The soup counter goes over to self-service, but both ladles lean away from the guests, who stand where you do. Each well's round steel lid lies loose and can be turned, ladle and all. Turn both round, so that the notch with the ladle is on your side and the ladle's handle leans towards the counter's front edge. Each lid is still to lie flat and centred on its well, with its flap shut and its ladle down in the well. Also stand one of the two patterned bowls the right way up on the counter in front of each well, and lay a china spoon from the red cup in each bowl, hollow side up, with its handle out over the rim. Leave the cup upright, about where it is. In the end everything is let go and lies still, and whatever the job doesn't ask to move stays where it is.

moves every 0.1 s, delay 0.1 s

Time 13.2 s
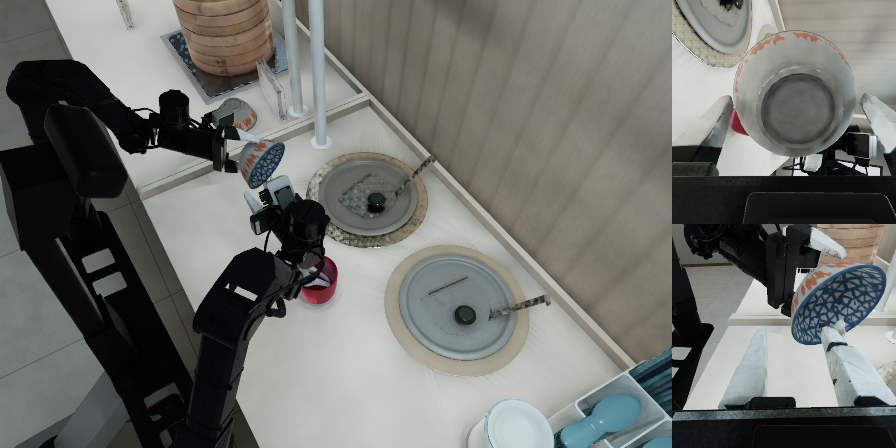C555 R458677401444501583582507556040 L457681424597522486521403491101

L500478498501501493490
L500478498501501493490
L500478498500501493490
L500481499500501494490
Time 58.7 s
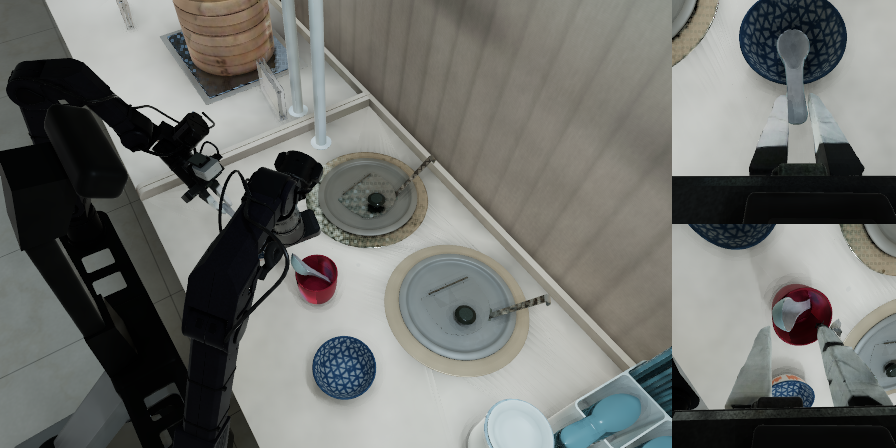C555 R479688373505597524594487533035 L439708408565561454442500419017

R500508501492509502500 L501508498
R500508502492509502500 L501509498
R499506502494504502500 L500508499
R499505503 L499506500
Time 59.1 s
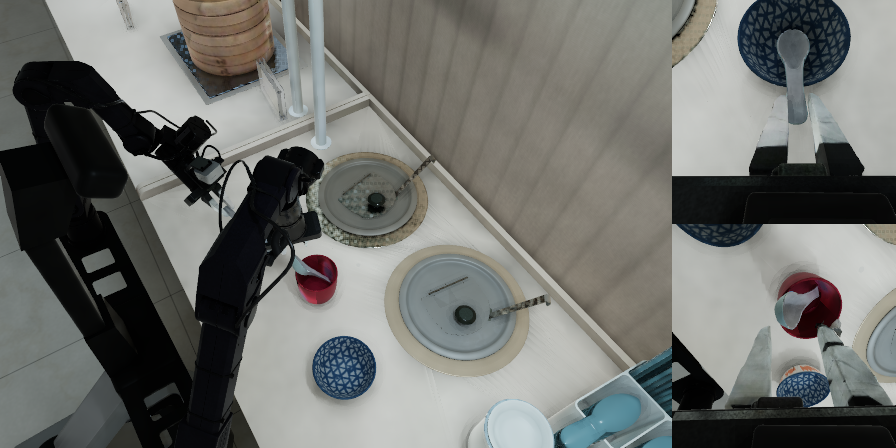C555 R479690372505599514597492521035 L440709408565560454441502419017

R499503502 L498504500
L498504500
L498503500
L498503500
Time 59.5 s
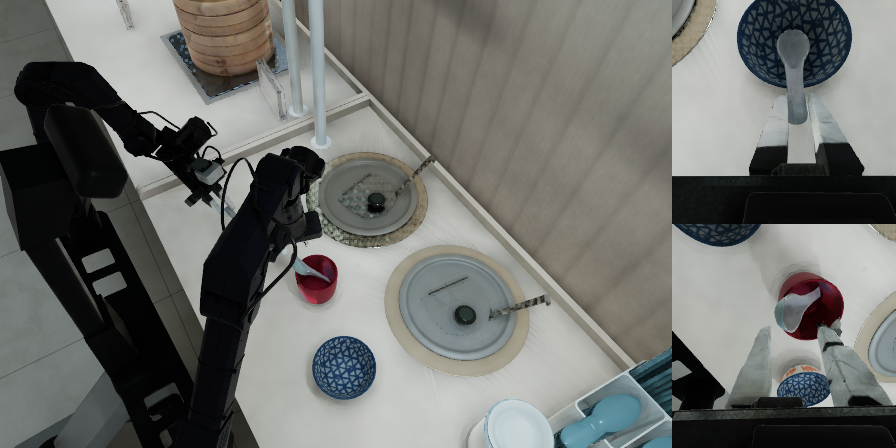C555 R479691373504599513598493521035 L440710408565560454441502419017

L498503500
L499503500
L499503500
L499503500
L499502500
L499502500
L499502500
L499502500
L499502500
L499502500
L499502500
hold
R500503498498494498500 L499502500500499501520
R499506497496487497500 L499502500500499501520
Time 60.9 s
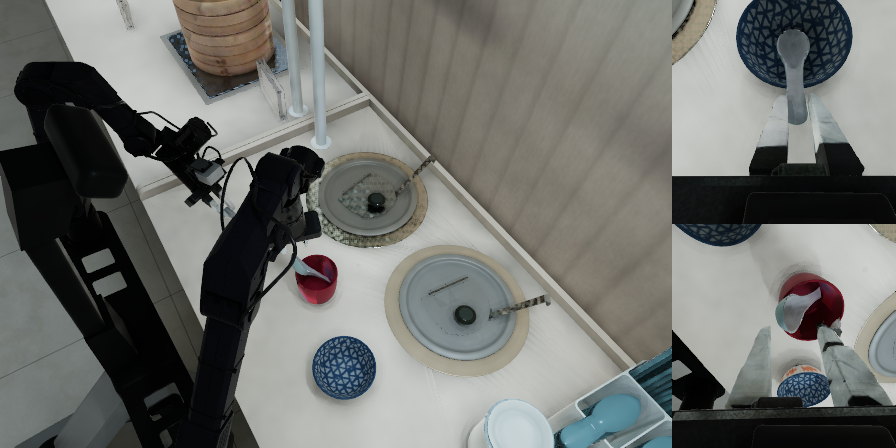C555 R479691373505599512597493523035 L439710408565561455442501419019

R497507496495485497500 L501498499500501499515
R497509496494485497500 L506489500500501495500
R497513496494489498500 L497483507500500495500
R498517496493493500500 L489478512500500496500
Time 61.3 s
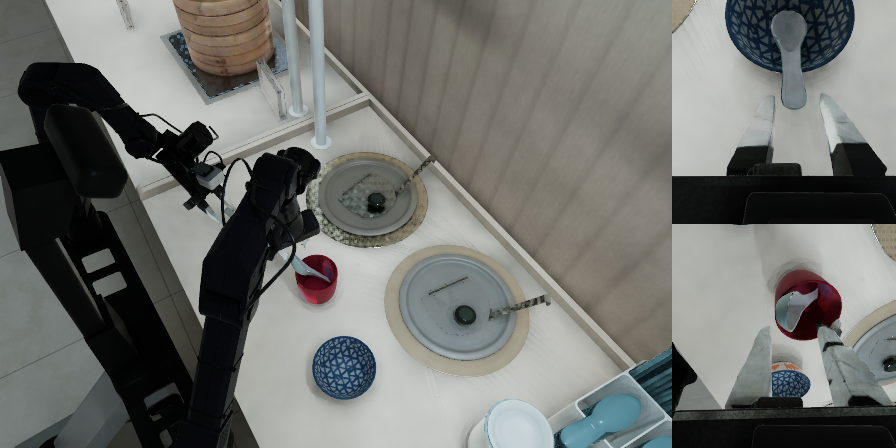C555 R479693371507599508590490542035 L438713408562563454442499419035

R499513498495496501500 L490483511
R500514498496500501500 L491487509
R500514498496501501500 L491489508
R501514498495501501500 L492487509
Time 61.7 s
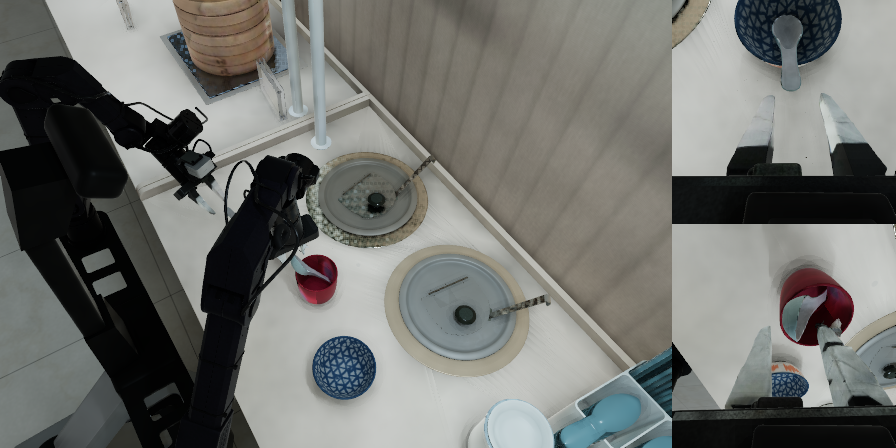C555 R478698371506600502588494547035 L433707411563562454442499419035

R501512499496501501500 L494487508
R501509499 L497492505
R501508498498501501500 L500495503
R502508498497501501500 L501497502
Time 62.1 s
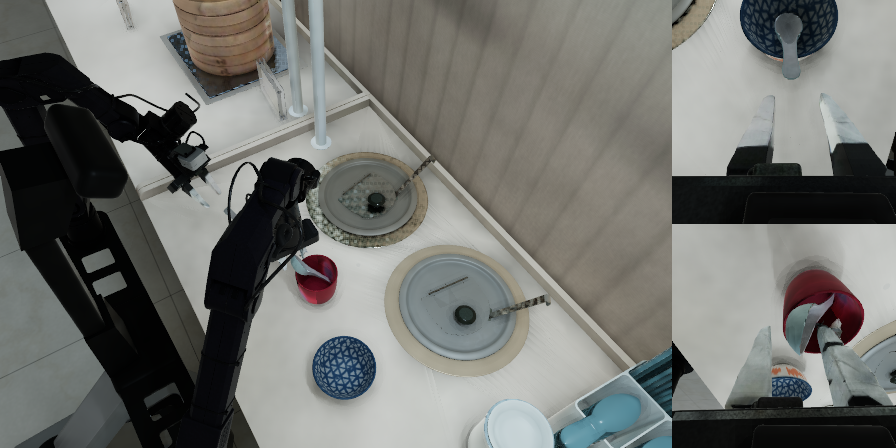C555 R478701370505600498588497547035 L431704413564562454442500419035

R502510498497501501500 L501497502
R502510498497502501500 L502497501
R502509498497502501500 L502497501
R502508498497501501500 L501498501
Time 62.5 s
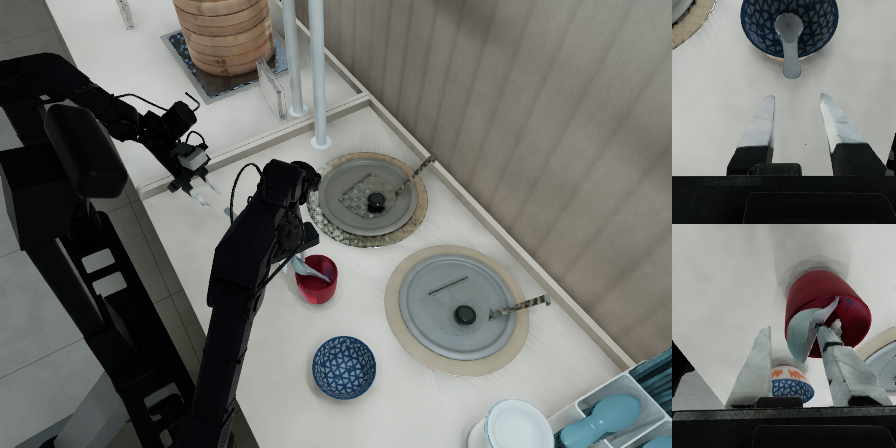C555 R478704370504600495588499547035 L431704413564562454442500419035

R503506499498501501465
R502503498499501500465
R502501499500501500480
R502500499500501500489
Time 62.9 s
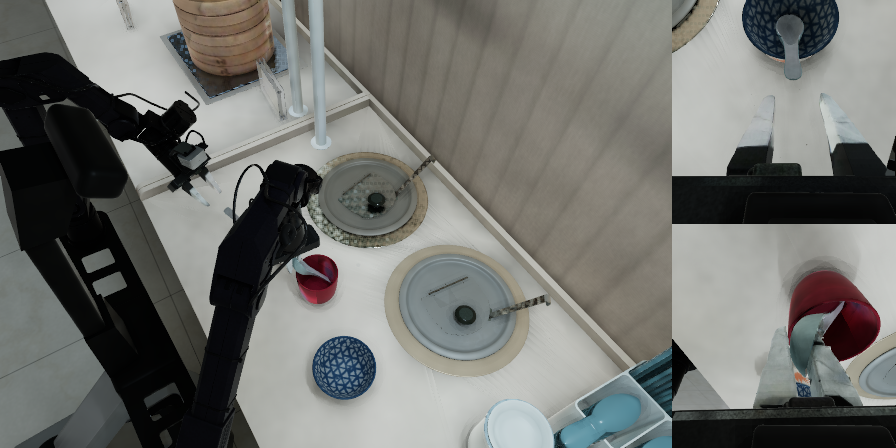C555 R477706370503600492589501546011 L431704413564562454442500419035

R502500500500501500489
R502500499500501500489
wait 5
R498486497503499499490 L505493504497504497507
R496471493507498497490 L509487508493508494507
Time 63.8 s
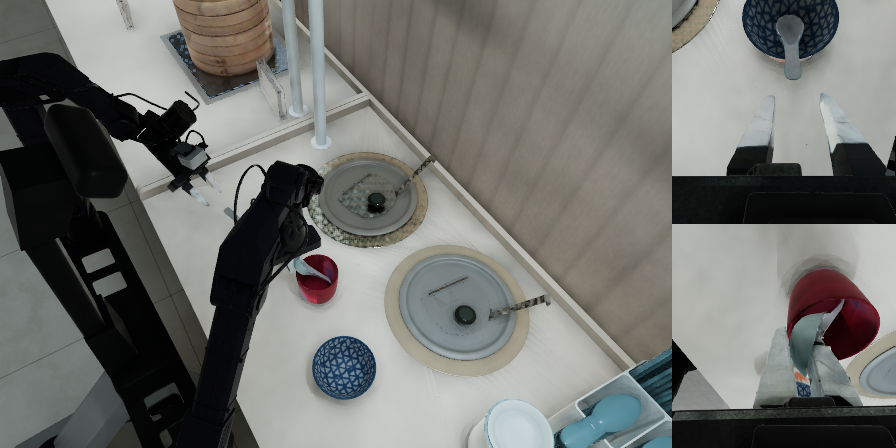C555 R478705369503600493589501546011 L431703413564561453440500420037

R495465493509498497490 L512488512493507494500
R494461492510497496490 L511491513493507495500
R493459492510496496490 L512488512492509494500
R492462493509497496490 L512489512493507495500
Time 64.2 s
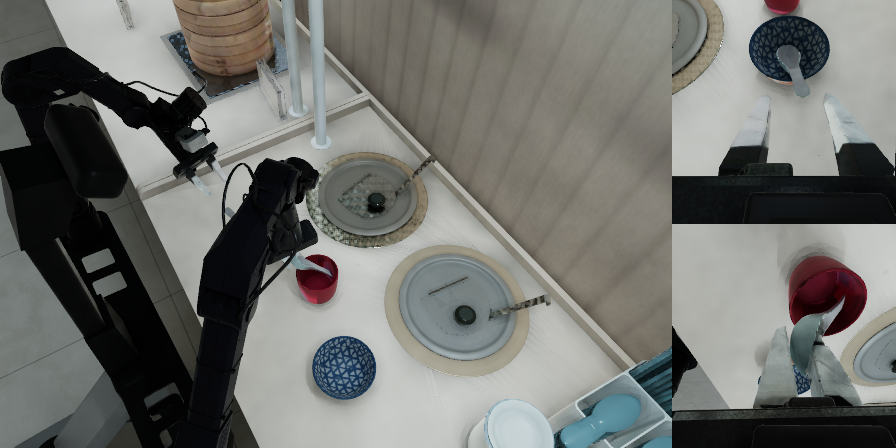C555 R477695367506600502588494546011 L435697416562548438430499429042

R492471498511493497490 L514488514492508494500
R491479503513488497490 L515484515490511492500
R491489506513485497490 L516486516490510493500
R491496509513483498490 L514487515491509494500
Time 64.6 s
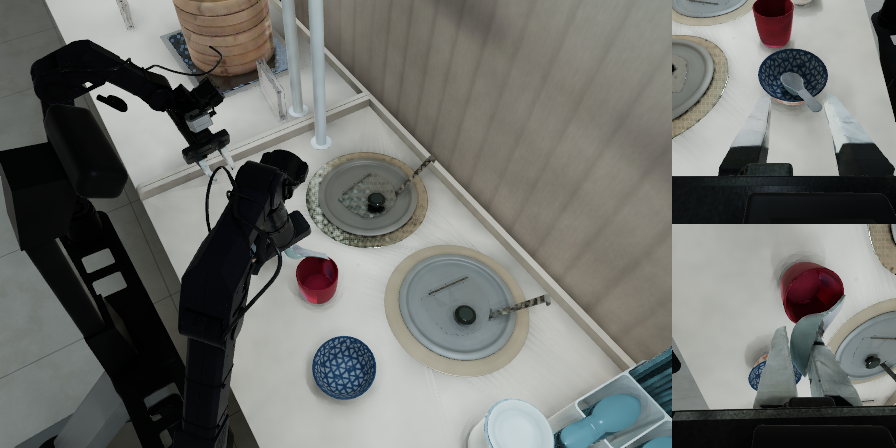C555 R476686367510598516582483555011 L439690421557533424420500440042

R491499511513483498490 L512490512493508496500
R492500510513484498490 L511492510494506498500
R492500510513484498490 L507497506496503500500
R493500510512484498490 L503500503
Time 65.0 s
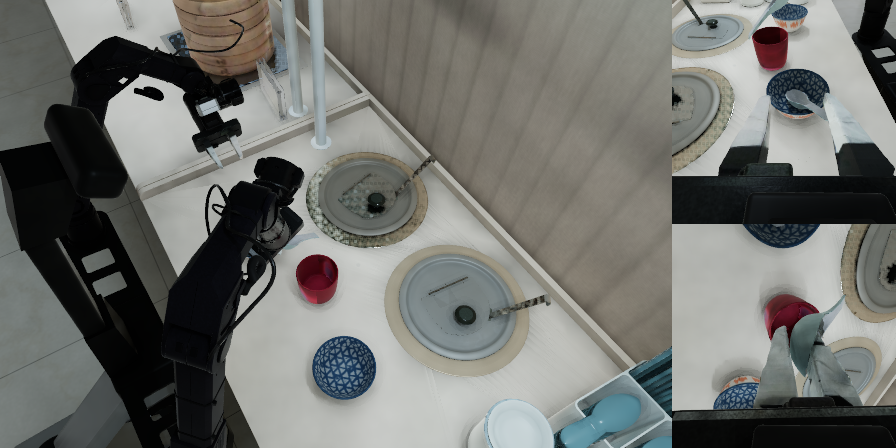C555 R473687372506593535566470569011 L443686424550522416414502449042

R494501510512484498490
R494502510512485498490
R495502509512485498490
R495502510512484498490
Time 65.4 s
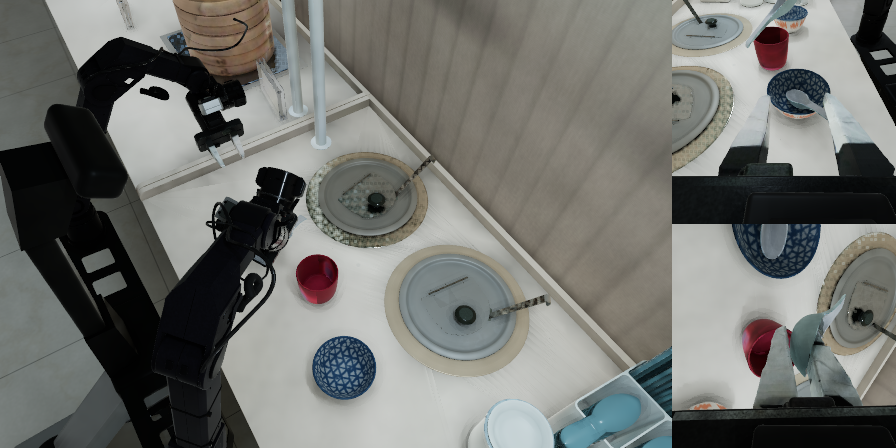C555 R470688377498586551547456576011 L443686425549522416414500450042

R495502510512485497490
R495503510512485497490
R495504510512484498490
R496504511511484498490
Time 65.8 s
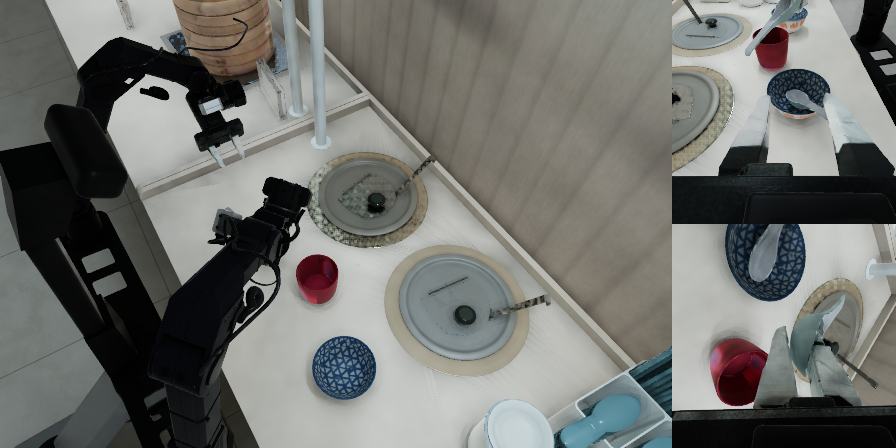C555 R467689382487576563527441576011 L443686425549522416414500450042

R496505511511485498490
R495507512511485499490
R495509511510484499490
R496509511510484498490
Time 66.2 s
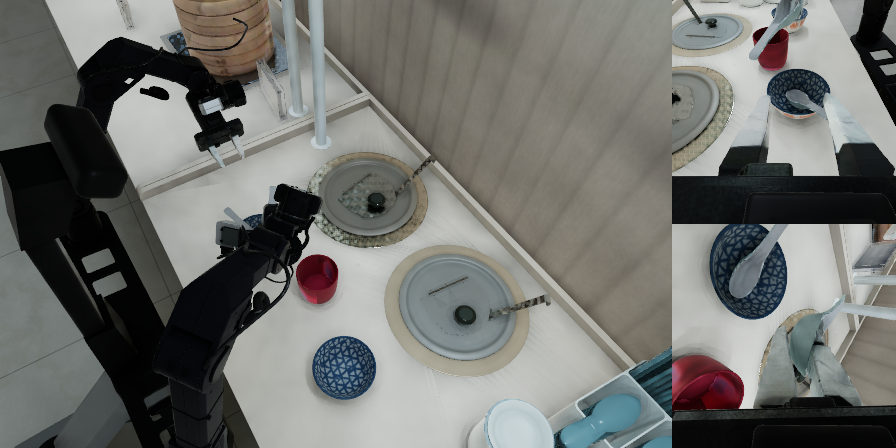C555 R465689387473565571507428569011 L443686425549522416414500450042

R496509512510485498490
R496510512510485498490
R498509508505491500490
R498508507504492500490
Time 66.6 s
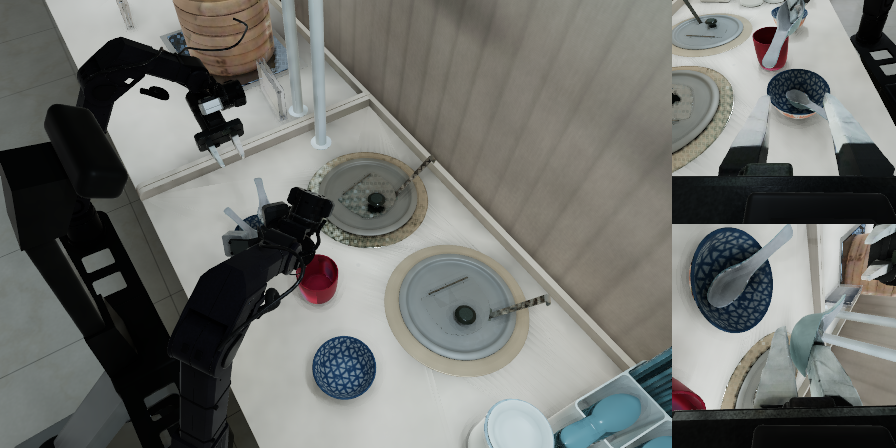C555 R463691391459555573491418557011 L443686425549522416414500450042

R496505508506490499490
R497504509507490499490
R499504506504494499490
R499504506503495499490
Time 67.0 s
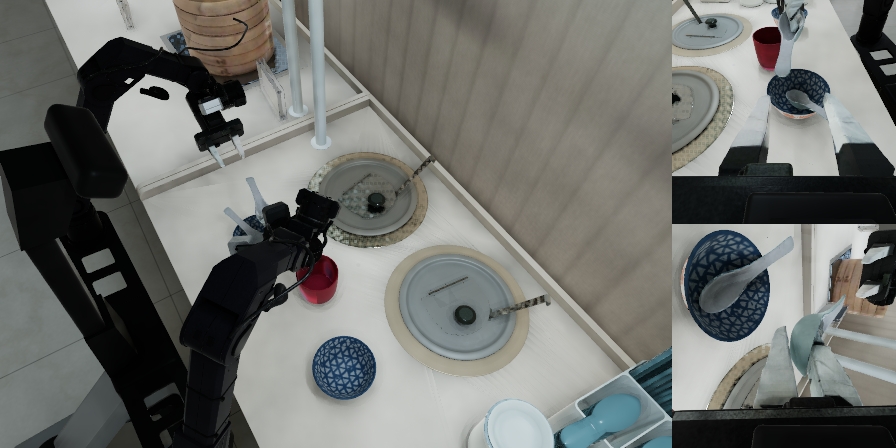C555 R462693393451550571484415550011 L443686425549522416414500450042

R497502507505492499490
R496502508506491499490
R497505507505492500490
R498504504502496500490
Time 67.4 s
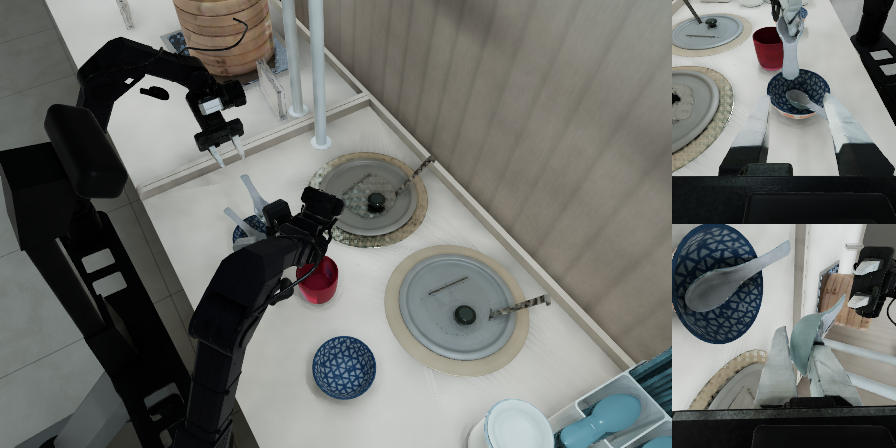C555 R461693395444546569478411541011 L443686425549522416414500450042

R500503502
hold
hold
hold
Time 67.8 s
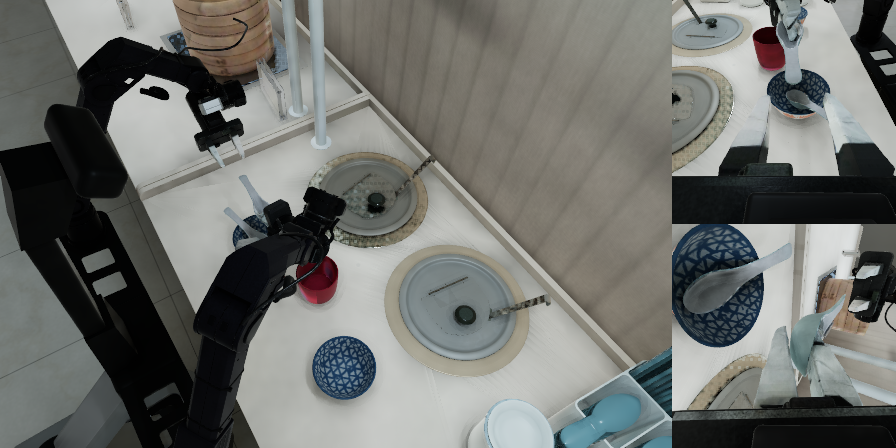C555 R461694396443545569477411540011 L443686425549522416414500450042

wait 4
L503502495499499500500
L506504491
L505504487499499500500
L506504485498499500500
L506504485
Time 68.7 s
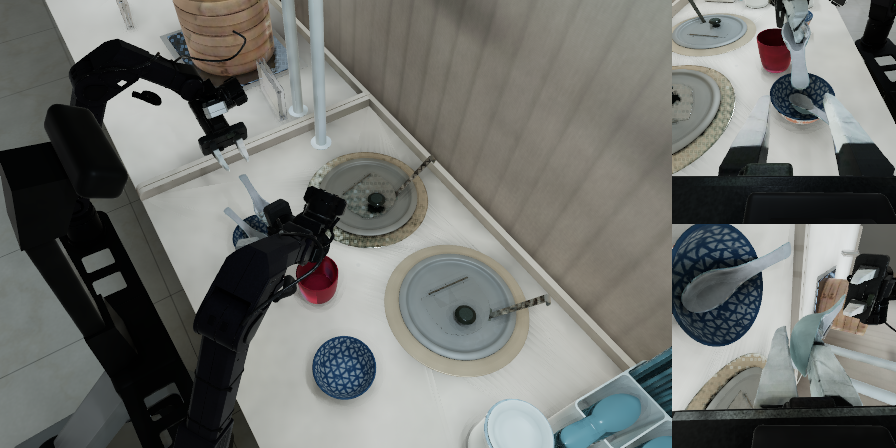C555 R461694396443545569477411539011 L447687423552520417415498447042

L505505485
L504504488
L503503490
L503502492
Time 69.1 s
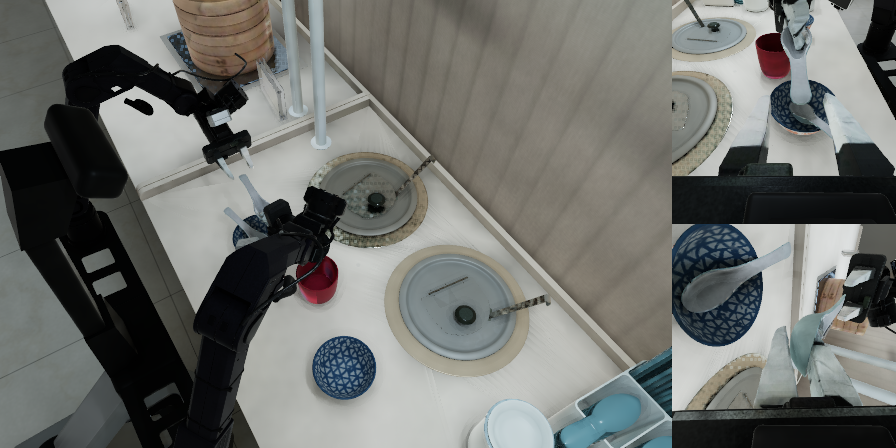C555 R461694396443545569477411539011 L449688418552519417415499447042

L503503492
L503503492
L503502492
L502502493
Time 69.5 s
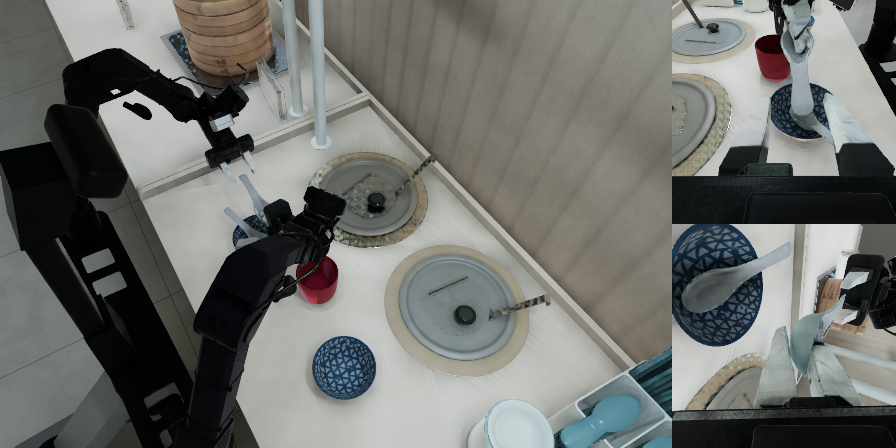C555 R461694396443545569477411539011 L451689415552519417415499447042

L501502495499500501460
L500501497499500501460
L499501499500500501473
L500501500500499500484
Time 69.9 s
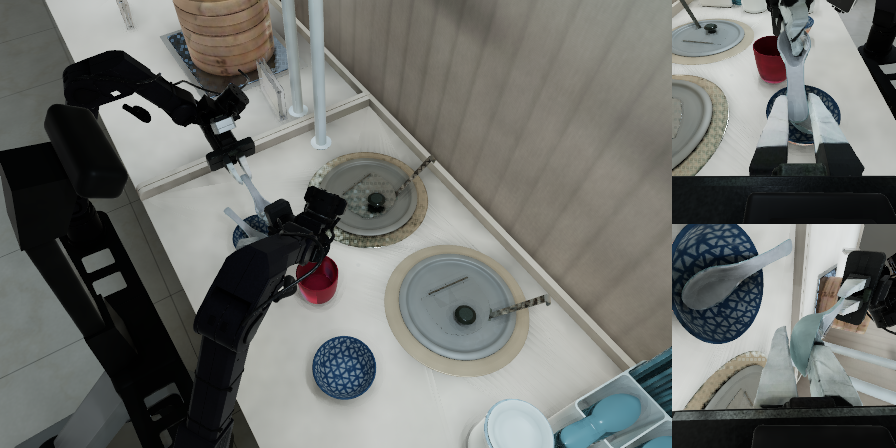C555 R461694396444546569477411540011 L451689414552519416415498447017

L500501500500499500484
L500500500500500500484
hold
hold
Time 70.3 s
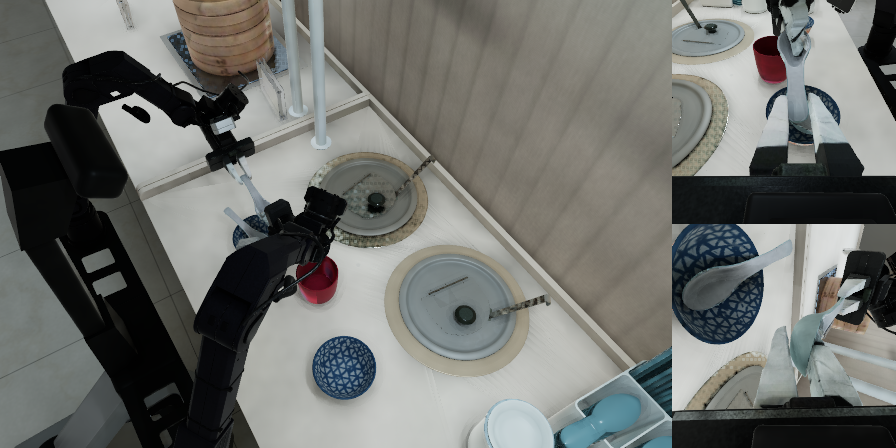C555 R461694396444546569477411540011 L451689414552518416415498447017

hold
hold
R499500500500500500530
R499500500500500500530
R500500500500500500522
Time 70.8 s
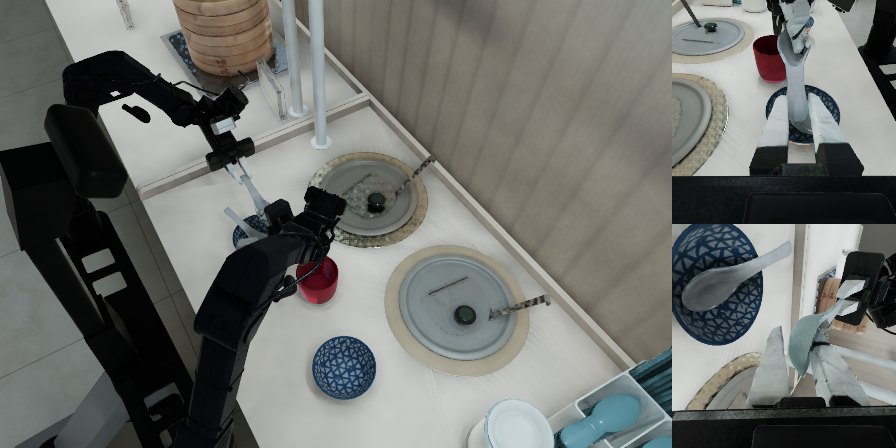C555 R461694396443545569477411539026 L451690414552519417415497447017

hold
hold
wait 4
R510494490
R519488480500501501500
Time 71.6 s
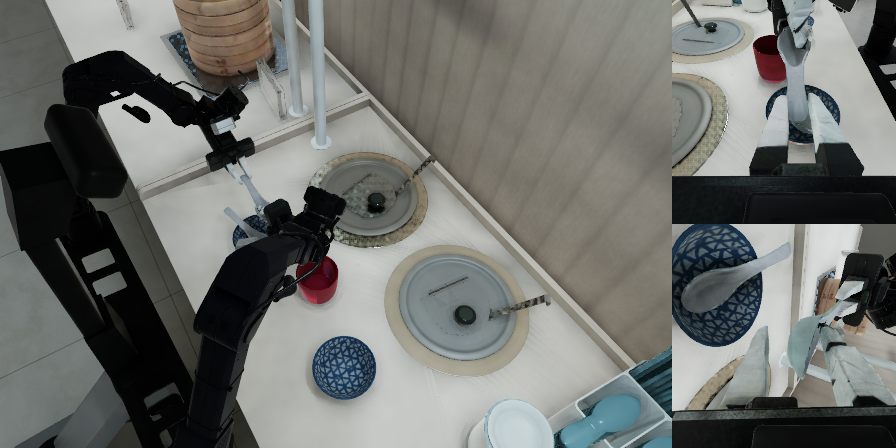C555 R460694395442545568477411539039 L451690414552519417415497447017

R522486481
R527487481500505502524
R531490479499507504524
R525494485499506503512
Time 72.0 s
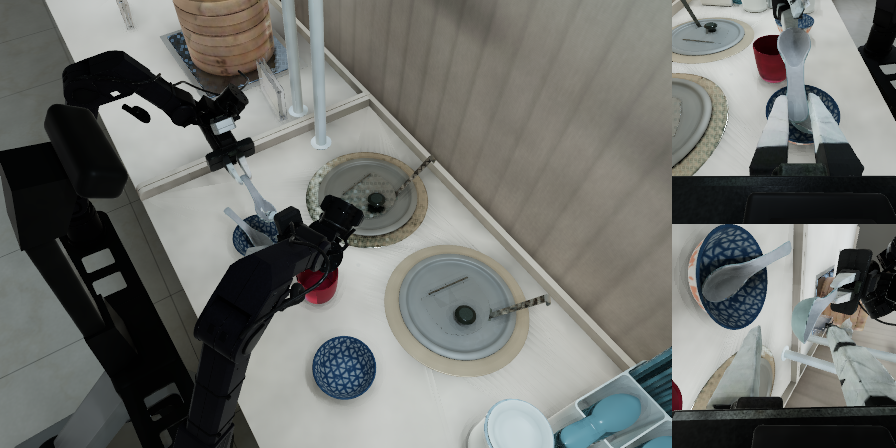C555 R467690388442544569481411541056 L451690414552519417415497447017

R527498488498509505500
R531502486496512509500
R538506484495514511500 L505502486502498502490
R540510484495516511500 L510504473504496503490
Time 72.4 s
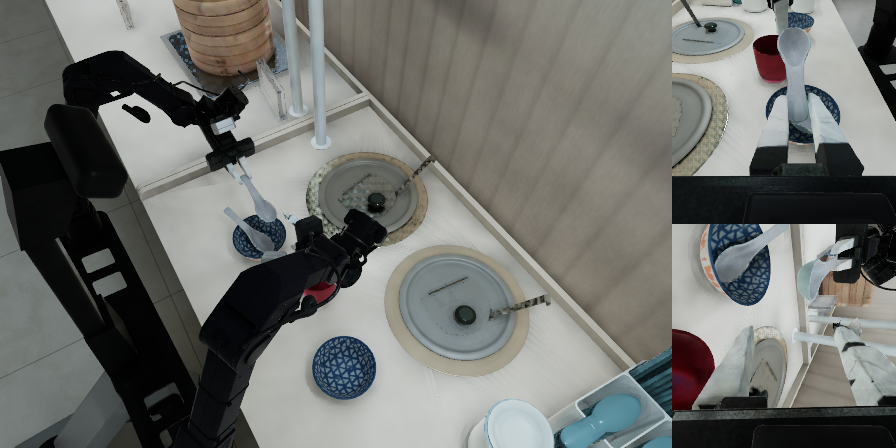C555 R477689383446541574495411545062 L452690414553520417416497446017

R537512486495515511500 L511502462504498502490
R533512486495513510500 L511502462504498502490
R527510489496510508500 L509501470504498502490
R526510489497510508500 L508501469504498502490
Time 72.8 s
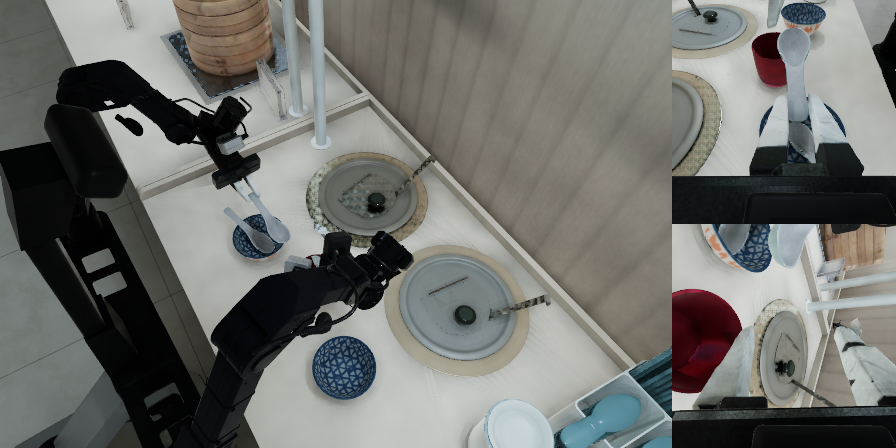C555 R489692378454539580516415550062 L457692401556527422419497441017

R527510489496511510500 L511501467504497503490
R525510490496511508500 L510500468503498502490
R526510490496511508500 L511500468503498502490
R527510488496511509500 L513501467504496502490
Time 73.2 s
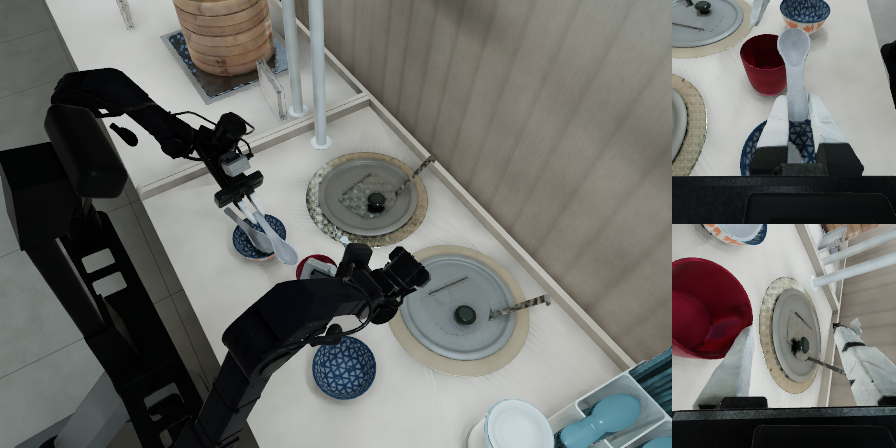C555 R498694375461537584533420551062 L461693390559534427423496436017

R525509489497510508500 L511501468503498502490
R526509489497510508500 L511501467503498503490
R527509489496511509500 L514502467504496503490
R526509490497510508500 L511501467503498502490
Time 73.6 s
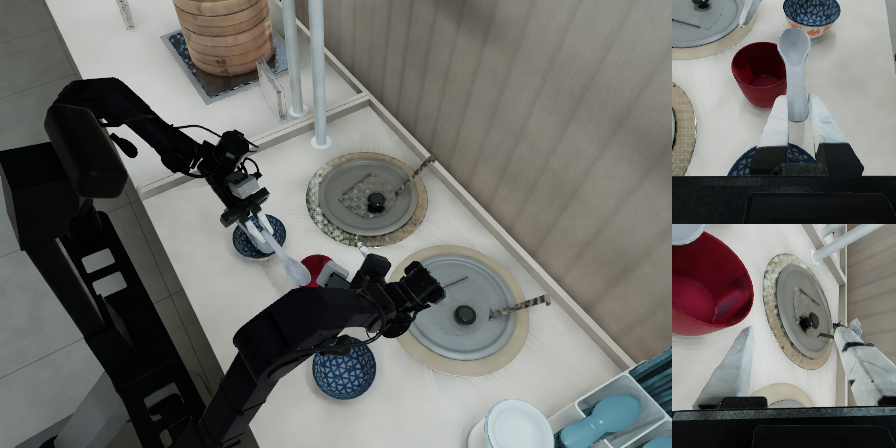C555 R507697371468537587549428549062 L466694378562541433427497431017

R526509490497510507500 L511501467503498503490
R528509489496511509500 L513502467504497503490
R526508489497510507500 L512501468503498502490
R527509489497510507500 L512501467503497503490
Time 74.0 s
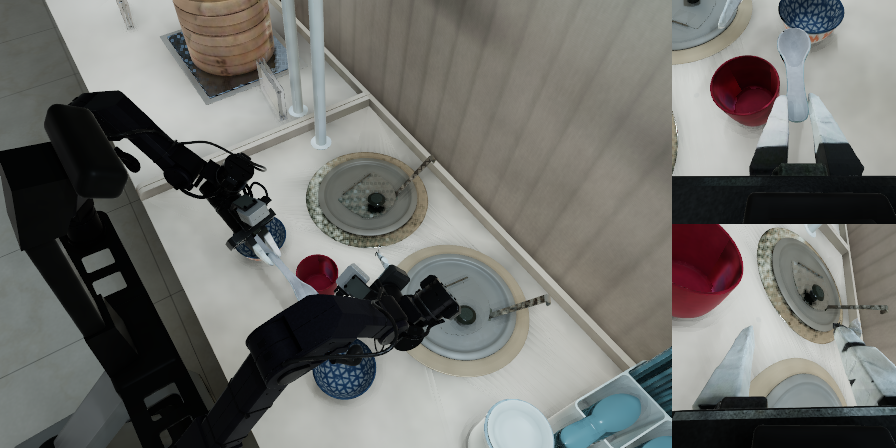C555 R515700368475538589564437545062 L470695366563547438431498428017

R528510489496511509500 L514501466503496503490
R526509490496510508500 L511500467503498502490
R528510488496510508500 L512501468503498502490
R530510487496512509500 L514502467503496503490
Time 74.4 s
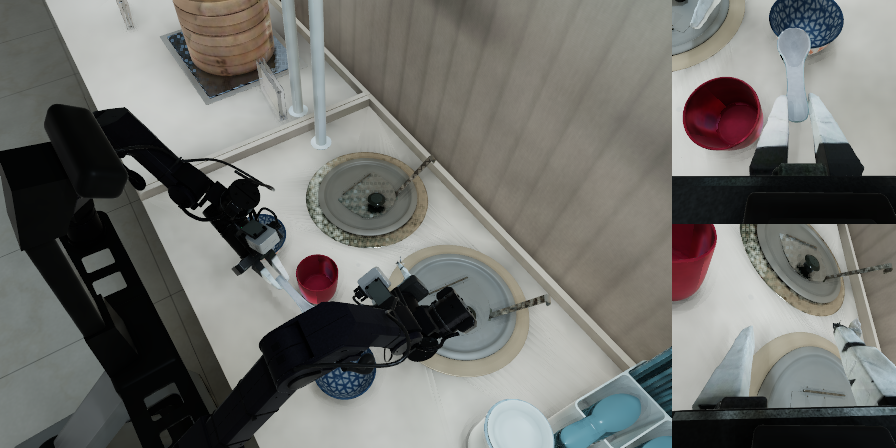C555 R524702365482540590576448538062 L475697355563554444435498424017

R525509489497510507500 L511500472502498502490
R527510488497510508500 L509502473502498502490
R533511487495513511500 L511504474503497502490
R537513484494515512500 L512503475502498501490
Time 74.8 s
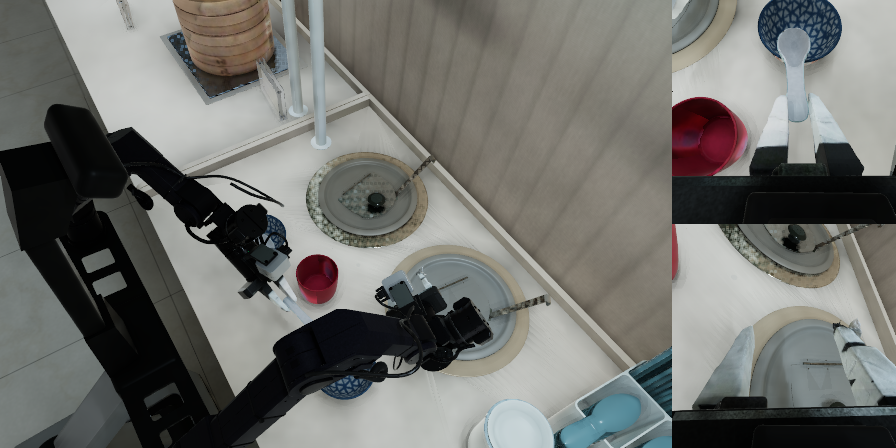C555 R534705361490542590587460528062 L479698344564559450438499421017

R537515483495515512500 L508507477502498501490
R537515483495515512500 L508510484
R537515483494515513500 L507512486500499501490
R523511489497509508500 L504507492
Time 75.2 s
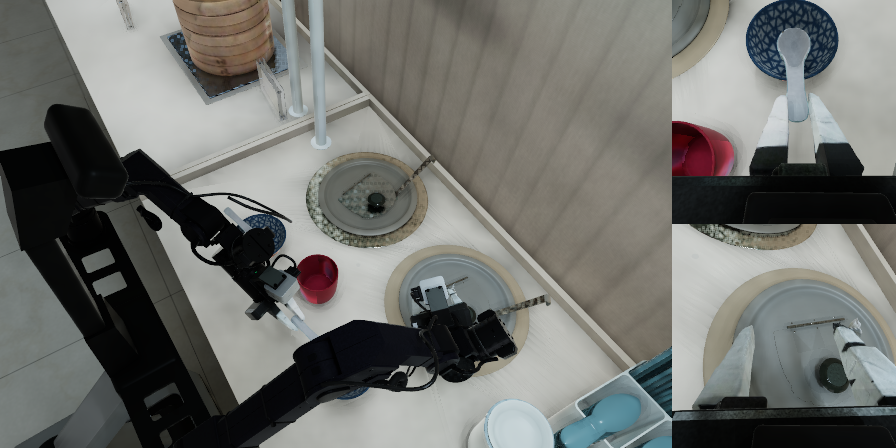C555 R547708356501548588597478512062 L483702337564561453440500420017

R521511490497507506500 L503508495
R522511490497509508500 L503509496
R524509489497509508500 L503508496
R514508492498505505500 L502504497
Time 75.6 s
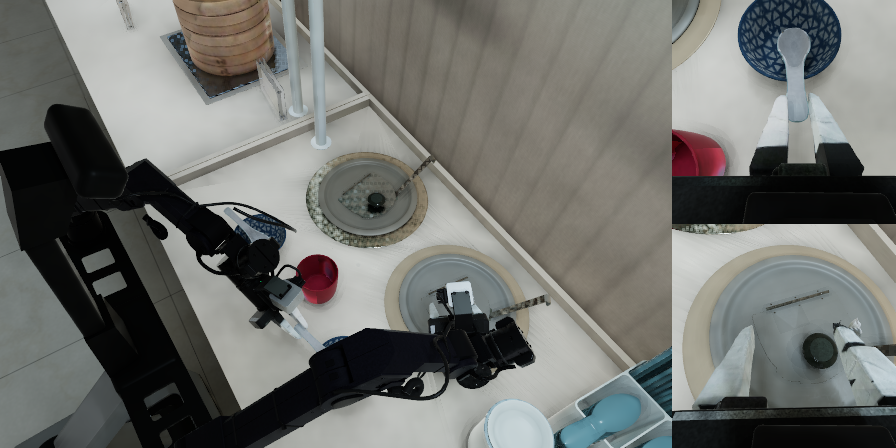C555 R556711352505552585599488501062 L484706335563562453441500420017

R512508493498505504500 L502506498
R512508494498505505500 L502506498
R512506494498505504500 L501506498
R511506494498504503500 L501505499
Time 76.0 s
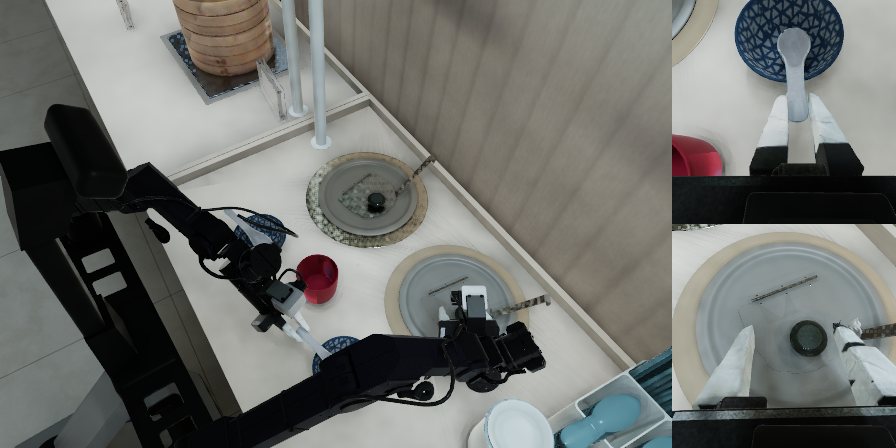C555 R560713350508554584600494494062 L484708334563561453441500420017

R508505495499503503500 L501504499
R509505495499504503500 L501504499
R509506495498504503500 L501505500
R508505495498503503500 L501505500
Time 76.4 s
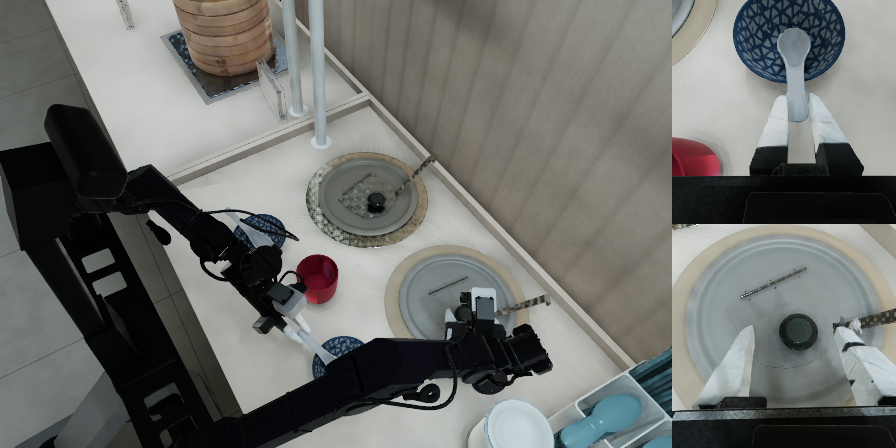C555 R563714349509556582599498490062 L485709334564561453441500420017

R505504496 L501504499
R503504497 L500504499
R502503498 L500503500
R502502498 L499503500
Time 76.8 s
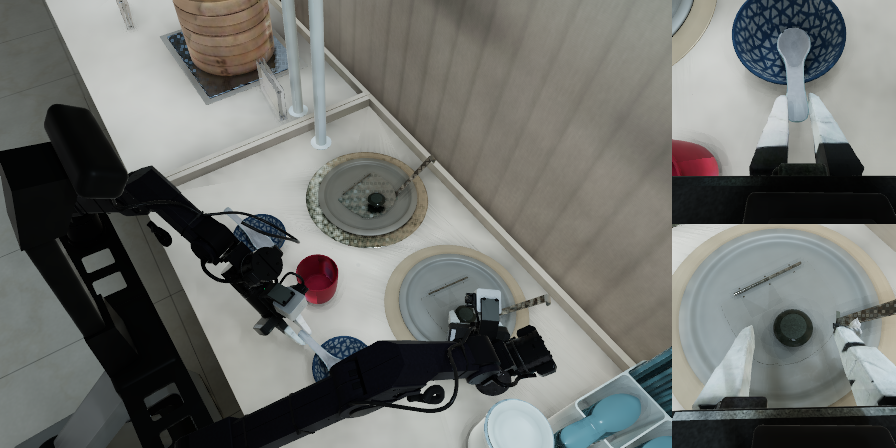C555 R565714348510557582599500488062 L485710334564561453441500419017

R501501498 L500502500
R501501498 L500502500
L499503500
L499503500
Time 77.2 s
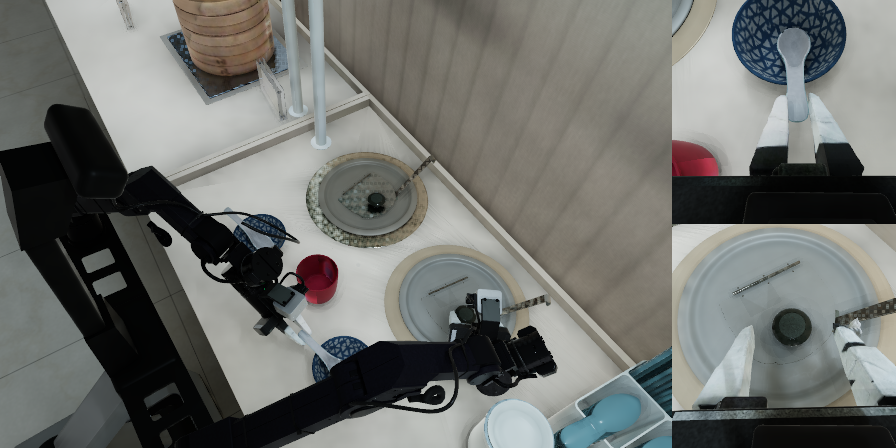C555 R565715348510557581599500488062 L485710334564561453441500419017

hold
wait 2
R501508505 L500501500501500500520
R501516510 L500500500501500500520
R499522513 L500500501501500500516
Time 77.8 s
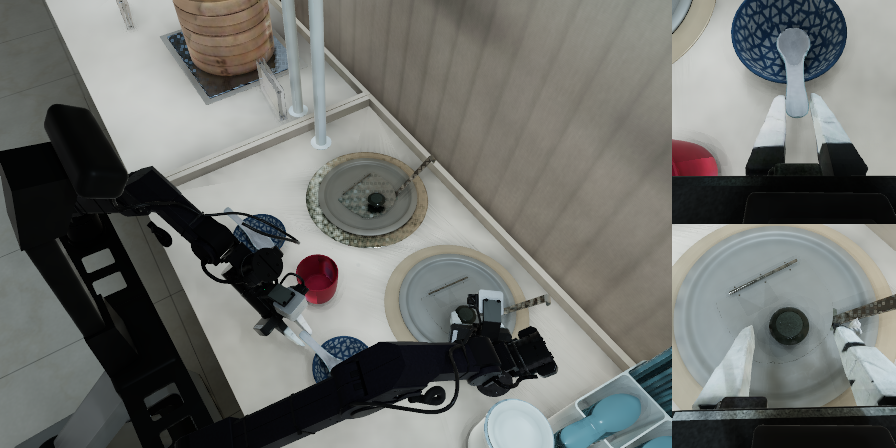C555 R566715348511557581599499487062 L485711334564561453441500419026

R496525515 L501497500
R496522513 L492487508
R497519511 L483479517500499499500
R497515509 L482478518
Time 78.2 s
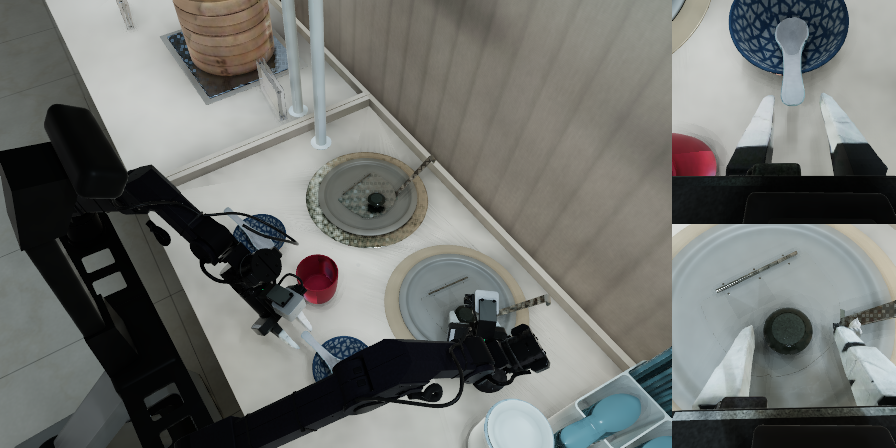C555 R567723352511557581599499487062 L483710335563562454441500419036

R497510506500499501468 L483480522499498498527
R497505505500499500468 L482485527499497499527
R498502503500500500480 L483491528501496500515
R499501503500500499487 L487491529500495499500
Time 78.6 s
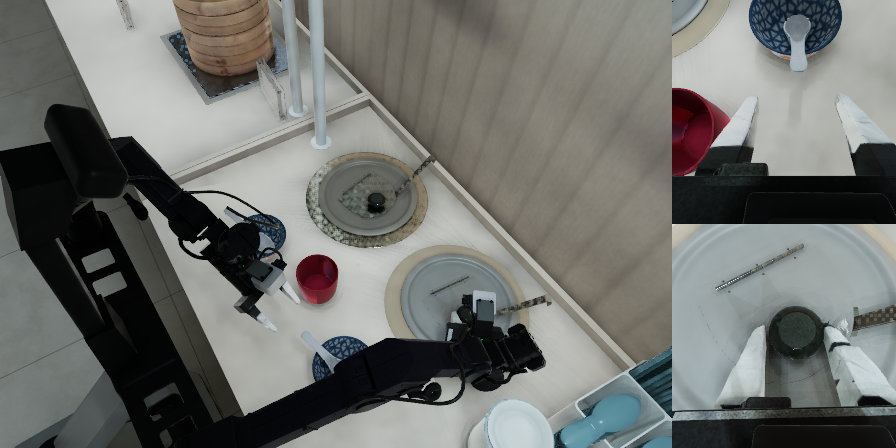C555 R566725353511557581599500487043 L476703344566560455443501418061

R499501503500499499487 L488490530499495498500
R497503502500506500487 L488491534499494499500
R496504501500512500490 L488492534500494499500
R495504500498517499490 L488491534500494498500
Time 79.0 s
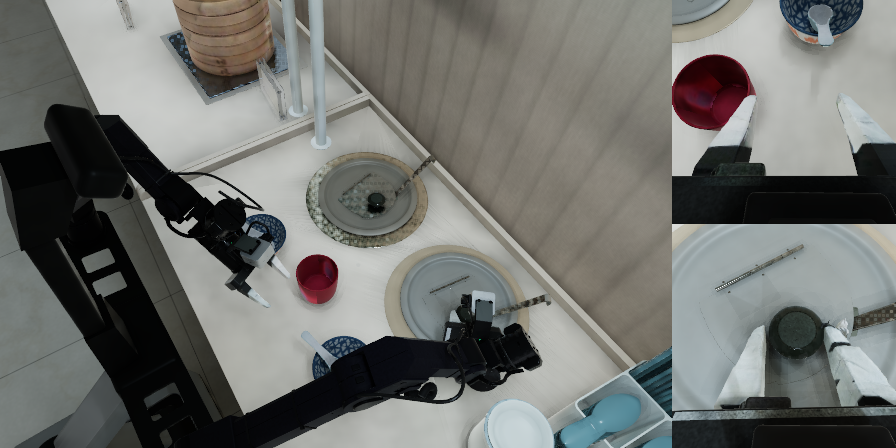C555 R566725354514556582598501482044 L471699355570559459449501414063

R495504498498520499490 L488492534500494498500
R491504498499519500490 L488492534499494498500
R486504499499518502490 L488492534499494498500
R485505501499518502490 L488492534499494499500
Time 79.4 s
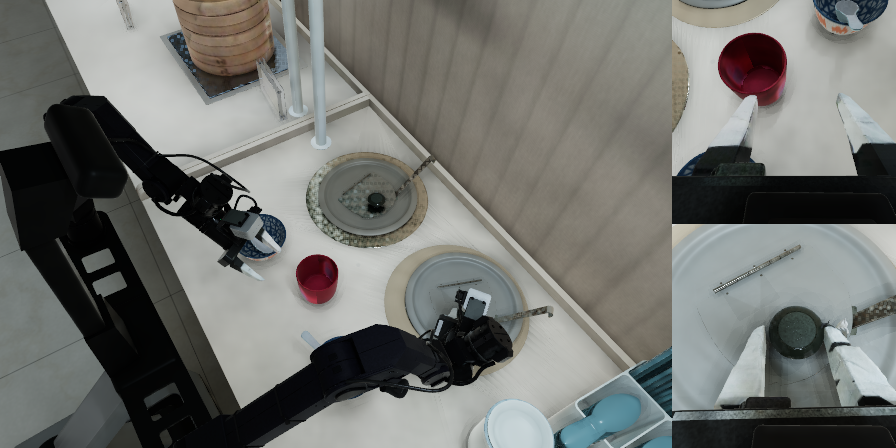C555 R567725353539555574589498455044 L467696368575556464456502410063

R484505503499518502490 L488492534499494499500
R484505504500517503490 L488491533499494498500
R484505505500517503490 L488491533499494498500
R484505506500517503490 L488491533499494498500
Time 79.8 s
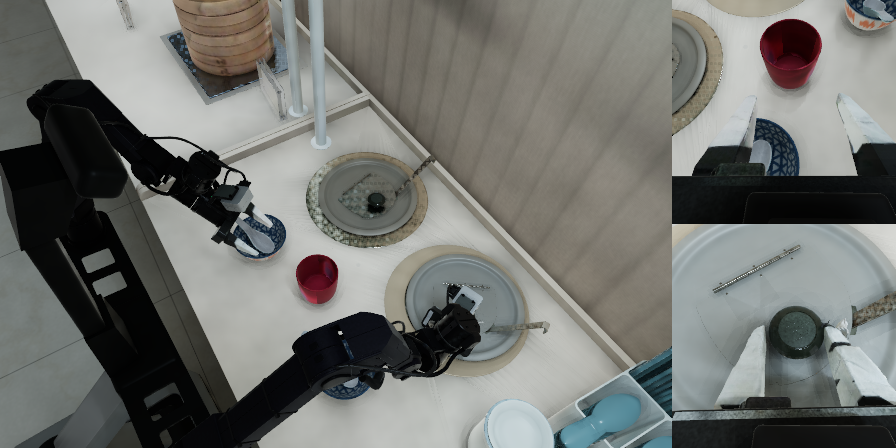C555 R565725352559555559572498431044 L463693381579554470463502407063

R483505507500516503490 L488491533499494498500
R484505508500516503490 L487491533499494498500
R484505509500517503490 L487492533500494498500
R484505510500516503490 L488492533500494498500
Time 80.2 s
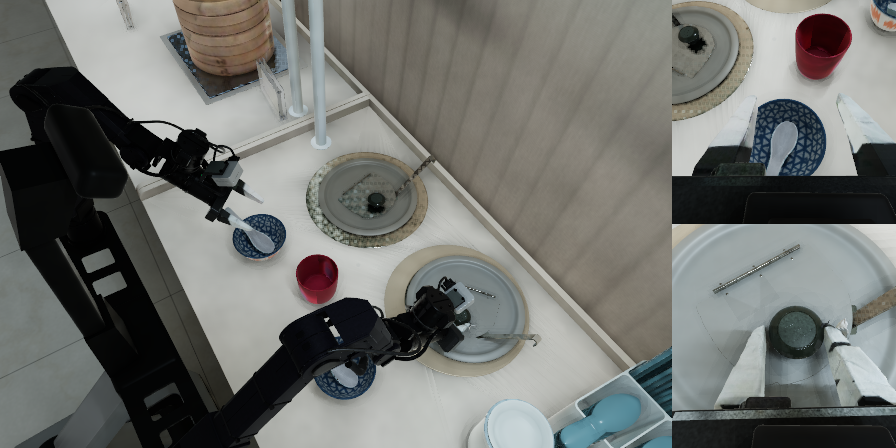C555 R563725352573555540549498413044 L459690394582552477471502404063

R485505511501516503490 L488491533499494498500
R486505511500516502490 L488491533499494498500
R487505512500516502490 L488491533500494498500
R488505513500516502490 L488492533500495498500
